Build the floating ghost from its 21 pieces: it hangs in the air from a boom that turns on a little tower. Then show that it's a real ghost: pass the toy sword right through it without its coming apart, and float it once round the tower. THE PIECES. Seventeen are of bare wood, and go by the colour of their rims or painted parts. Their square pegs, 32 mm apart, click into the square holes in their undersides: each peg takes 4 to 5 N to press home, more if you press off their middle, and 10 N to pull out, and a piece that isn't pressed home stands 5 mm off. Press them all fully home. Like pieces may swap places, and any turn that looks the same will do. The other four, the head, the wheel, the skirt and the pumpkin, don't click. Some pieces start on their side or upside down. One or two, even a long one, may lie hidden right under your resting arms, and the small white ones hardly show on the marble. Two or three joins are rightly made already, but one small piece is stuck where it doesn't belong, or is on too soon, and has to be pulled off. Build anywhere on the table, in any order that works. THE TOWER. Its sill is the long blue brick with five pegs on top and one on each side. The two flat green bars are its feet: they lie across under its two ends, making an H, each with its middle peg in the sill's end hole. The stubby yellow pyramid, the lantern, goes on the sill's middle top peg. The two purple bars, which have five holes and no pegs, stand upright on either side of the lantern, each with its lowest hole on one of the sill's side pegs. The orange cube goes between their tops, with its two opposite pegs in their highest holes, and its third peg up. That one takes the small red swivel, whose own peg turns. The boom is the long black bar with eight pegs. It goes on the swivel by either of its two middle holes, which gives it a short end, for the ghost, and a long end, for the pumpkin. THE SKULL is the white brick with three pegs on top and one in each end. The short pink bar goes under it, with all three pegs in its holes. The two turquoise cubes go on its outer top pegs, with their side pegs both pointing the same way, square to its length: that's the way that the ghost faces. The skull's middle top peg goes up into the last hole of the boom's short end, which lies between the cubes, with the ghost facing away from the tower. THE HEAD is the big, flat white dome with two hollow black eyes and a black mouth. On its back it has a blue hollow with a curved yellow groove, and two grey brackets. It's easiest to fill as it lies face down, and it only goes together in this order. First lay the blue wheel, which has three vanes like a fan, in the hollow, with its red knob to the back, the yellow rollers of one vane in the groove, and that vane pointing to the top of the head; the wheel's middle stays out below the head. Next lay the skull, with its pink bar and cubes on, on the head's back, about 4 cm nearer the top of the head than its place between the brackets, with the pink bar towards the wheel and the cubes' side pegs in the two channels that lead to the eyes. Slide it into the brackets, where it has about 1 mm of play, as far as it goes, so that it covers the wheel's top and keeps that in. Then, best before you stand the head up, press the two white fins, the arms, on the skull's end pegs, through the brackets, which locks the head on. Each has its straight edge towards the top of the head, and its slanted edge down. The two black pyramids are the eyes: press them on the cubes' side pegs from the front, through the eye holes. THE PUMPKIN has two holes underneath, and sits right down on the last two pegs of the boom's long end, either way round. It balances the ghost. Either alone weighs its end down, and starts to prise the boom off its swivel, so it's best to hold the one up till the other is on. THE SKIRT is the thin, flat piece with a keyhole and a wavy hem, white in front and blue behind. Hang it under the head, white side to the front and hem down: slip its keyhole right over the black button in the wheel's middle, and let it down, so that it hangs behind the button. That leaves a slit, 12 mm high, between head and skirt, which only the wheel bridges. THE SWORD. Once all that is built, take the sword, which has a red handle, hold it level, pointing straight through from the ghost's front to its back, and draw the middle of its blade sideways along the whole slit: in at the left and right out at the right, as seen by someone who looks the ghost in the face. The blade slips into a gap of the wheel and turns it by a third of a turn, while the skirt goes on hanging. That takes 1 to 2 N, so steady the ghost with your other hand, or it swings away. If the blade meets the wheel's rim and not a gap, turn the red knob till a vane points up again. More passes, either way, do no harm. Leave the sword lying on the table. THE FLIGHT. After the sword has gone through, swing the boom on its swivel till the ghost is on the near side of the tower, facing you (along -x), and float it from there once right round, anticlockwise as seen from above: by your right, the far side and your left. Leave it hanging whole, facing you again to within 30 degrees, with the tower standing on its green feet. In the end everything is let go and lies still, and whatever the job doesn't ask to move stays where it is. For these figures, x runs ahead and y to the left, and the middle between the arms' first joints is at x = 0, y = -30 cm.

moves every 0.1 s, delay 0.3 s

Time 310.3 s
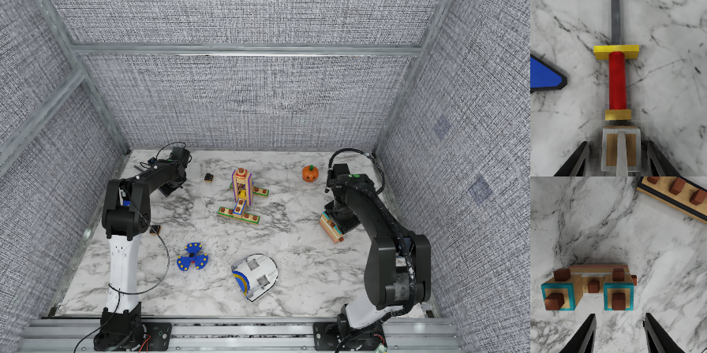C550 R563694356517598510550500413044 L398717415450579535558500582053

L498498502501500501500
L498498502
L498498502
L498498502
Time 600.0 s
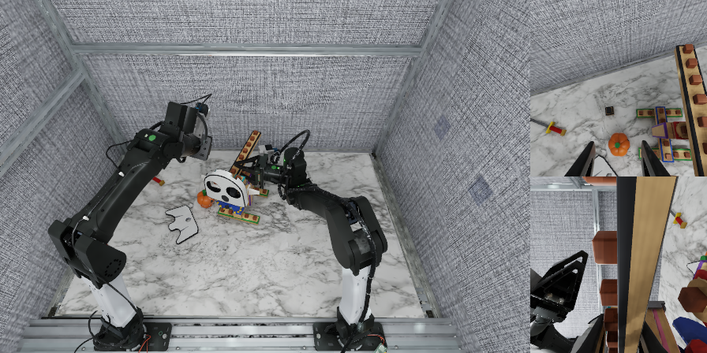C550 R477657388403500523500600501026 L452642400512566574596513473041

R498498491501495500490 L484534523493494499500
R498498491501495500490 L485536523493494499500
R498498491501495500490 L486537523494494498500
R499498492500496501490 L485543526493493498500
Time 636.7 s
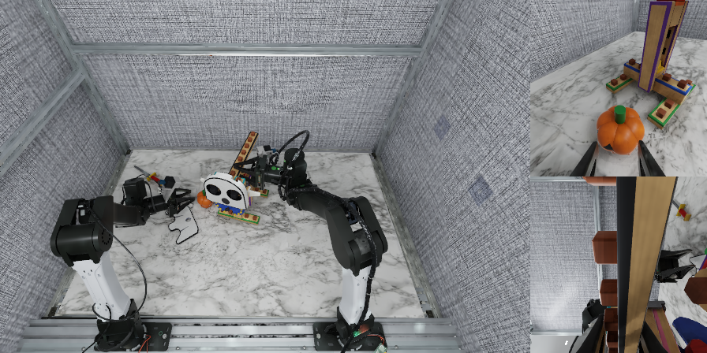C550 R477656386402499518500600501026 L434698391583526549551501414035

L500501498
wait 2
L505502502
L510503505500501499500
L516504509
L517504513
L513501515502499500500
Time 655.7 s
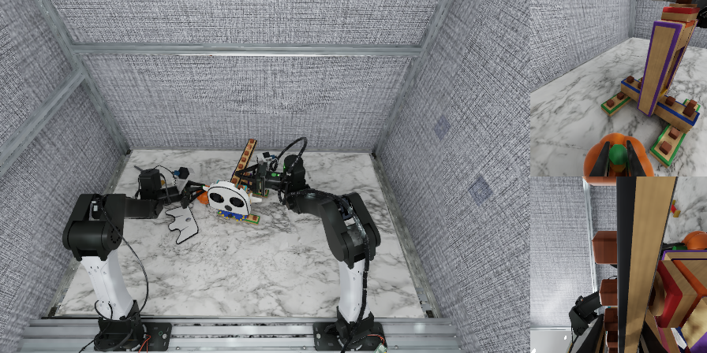C550 R477665386401500514501600501026 L446694397585524547548500412014

L505481502
R500502500 L508467504
L511454504
R500502500 L511444504
R499502499 L507452503
R499502499 L506456503500497500490
R500502500 L507460503497496500490
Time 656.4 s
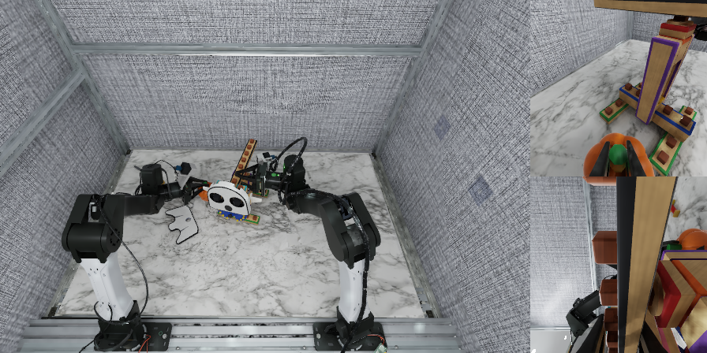C550 R477666386401501514501600501026 L449688398586525545547500411014

R500503500 L510456505497496500490
R500503500 L508458503498496500490
R500503500 L509454504500496500490
R500503500 L509453504499496500490
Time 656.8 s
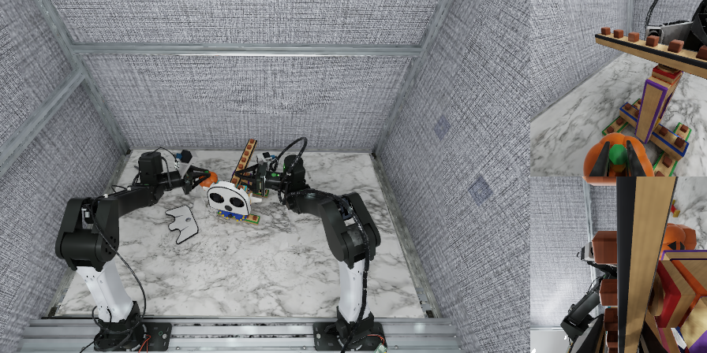C550 R477666386401501514501600501026 L452676400586524545546501411014

R500503500 L511450506499496500490
R499503500 L509456503500496500490
R500503500 L510455503500496500490
R500502500 L511456503499495500490
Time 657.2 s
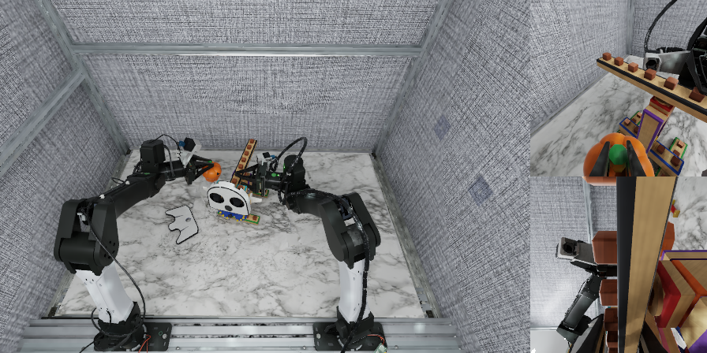C550 R477666386401501514501600501026 L456665403586524545547500411014

R500503500 L512453505499495500490
R500502500 L510460504500495500490
R500502500 L508470505499495500490
R500502500 L506480506497495500490
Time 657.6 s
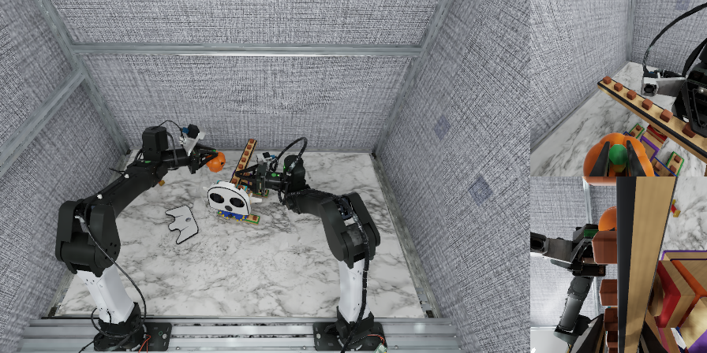C550 R477666386401500514501600501026 L461654405586524546547501412014

R500502500 L506483507497495500490
R500502500 L507486508498496500490
R500502500 L506492508498496500490
R500502500 L504497508497496500490
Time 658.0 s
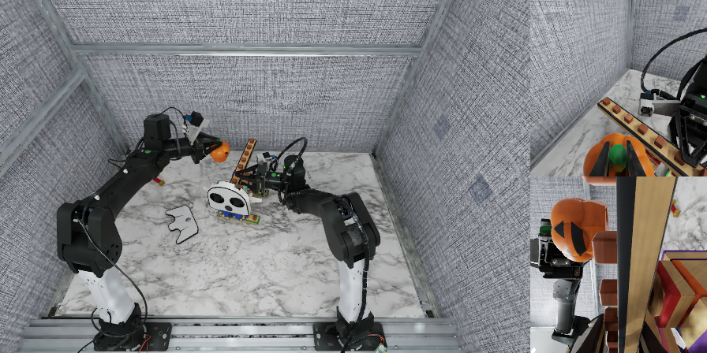C550 R477666386401500514501600501026 L465644405585523547548502412014

R500502500 L501499507497496500490
R500502500 L502498508498496500490
R500502500 L503495508499496500490
R500502500 L505494509500496500490
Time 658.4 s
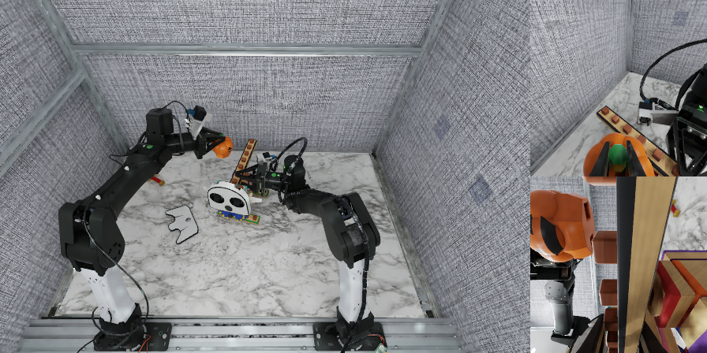C550 R477666386401500514501600501026 L467641406585524547548501412014

R500502500 L504494508500496500490
R500502500 L502496507500496500490
R500502500 L499497506499496500490
R500502500 L498498506499496500490
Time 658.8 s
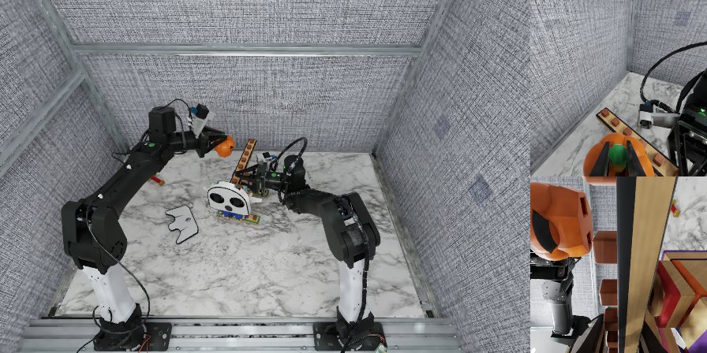C550 R477666386401500514501600501026 L469640407585524547548501412014

R500502500 L498497506500496500490
R500502500 L498497506500496500490
R500502500 L498497506500497500490
R500502500 L498497505500497500490
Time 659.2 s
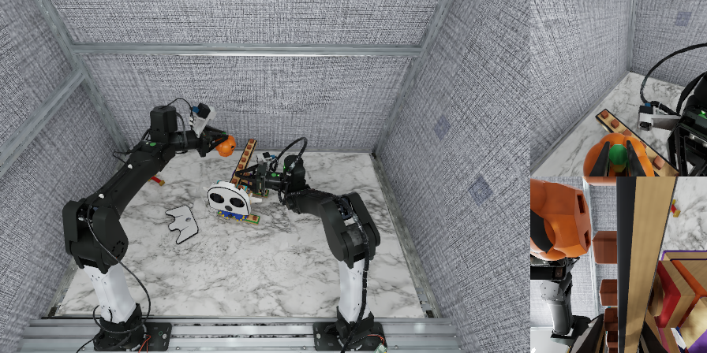C550 R477666386401500514501600501026 L470640407585525547548500413014

R500502500 L498496505501497500490
R500502500 L498497505501497500490
R500502500 L498497505501497500490
R500502500 L498496505501497499490
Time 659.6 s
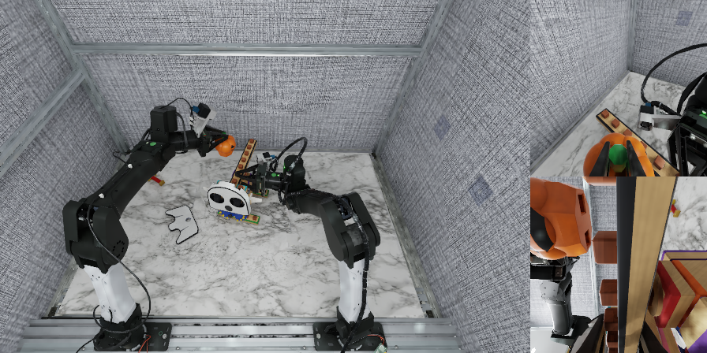C550 R477666386401500514501600501026 L470640408585525547549500413014

R500502500 L498496505501497499490
R500502500 L498496505501497500490
L498497505501497500490
L498497505501497500490
L498497505501497500490
L498496505501497499490
L498496505501497499490
L498497505501497500490
L498497505501497500490
L498496505501497500490
L498496505501497500490
L498497505501497500490
L498497505501497500490
L498496505501497500490
L503496508501497500490
L507496511501497500490
L517496518501497500490
L524497523501497500490
L529497527500497500490
L528498526499496500490
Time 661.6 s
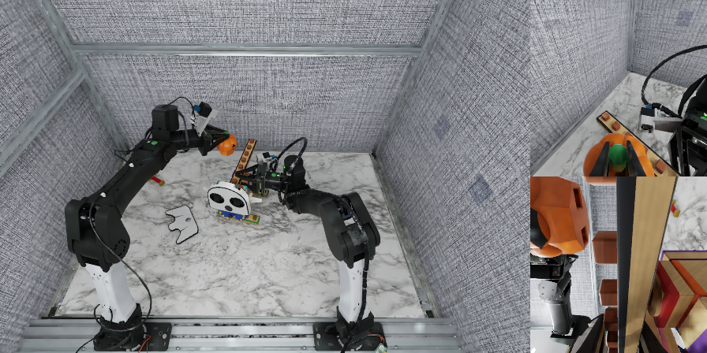C550 R477666386401500514501600501026 L471640409585525547548501413014

L518498521499495500490
L513499518499495500490
L510498516499495500490
L510496517500495499490
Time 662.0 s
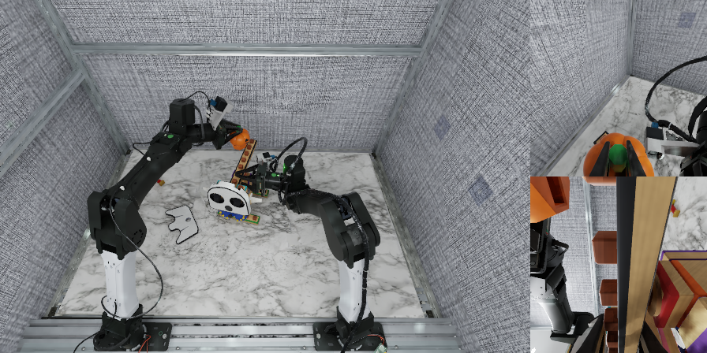C550 R477666386401500514501600501026 L482640416586524546547502412014

L508497515500495500490
L504498511500495500490
L504500509500496500490
L503501508501496499490
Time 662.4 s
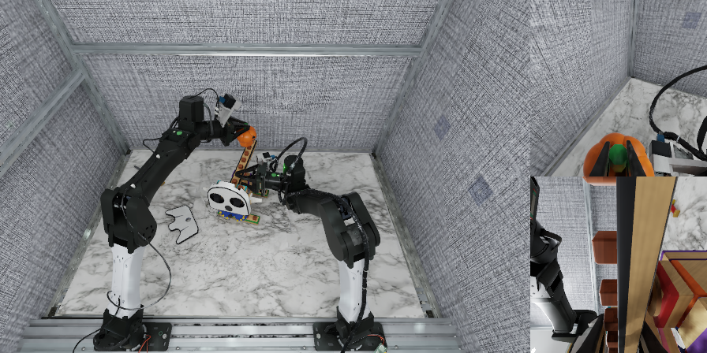C550 R477666386401500514501600501026 L486640420585525546547501412014

L503501509502496499490
L503501510502496499490
L502502509503496498490
L501502508504496498490
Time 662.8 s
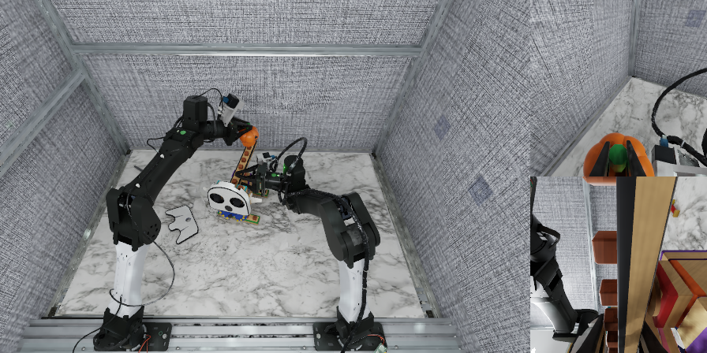C550 R477666386401500514501600501026 L488641421585526546548501412014

L499499508504496498490
L498497507503496498490
L498493506504497498490
L498493505504497498490
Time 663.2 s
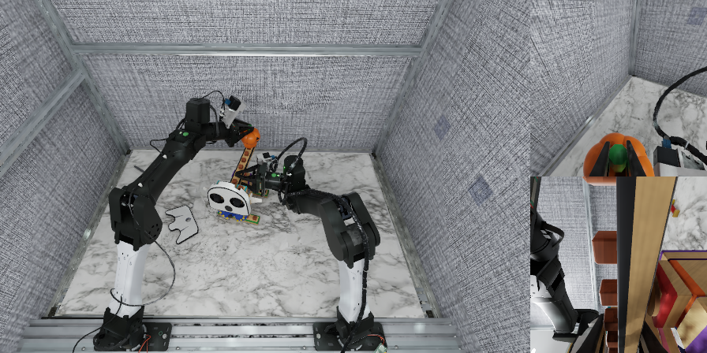C550 R477666386401500514501600501026 L489644422585526546548500412014

L498494505503497499490
L499495505503497499490
L498495505503497499490
L498495505502497499490
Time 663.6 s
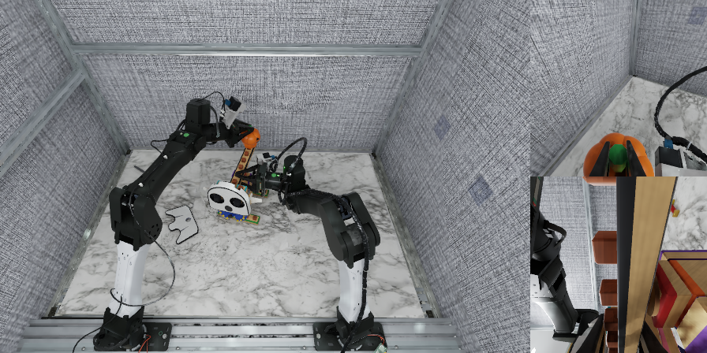C550 R477666386401501514501600501026 L489644422585525547548501412014

L498495505502497499490
L498494505502497499490
L498495505502497499490
L498495505502497499490
L498495505502497499490
L498495505502497499490
L498495505502497499490
L498495505503497499490
L499495504503497499490
L499495503502498499490
L499497501
hold
